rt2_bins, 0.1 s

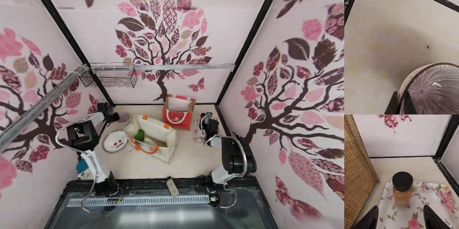R 438 -345 123, 94 -8 -34, -9 -100 0, 65. L 520 425 62, 53 -5 -84, 23 -95 21, 7. Camera -57 -59 799, 64 -2 -77, -3 -100 0

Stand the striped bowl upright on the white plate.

0 118 136 127 127 136 131 81 123 128 130 128 128 130 255
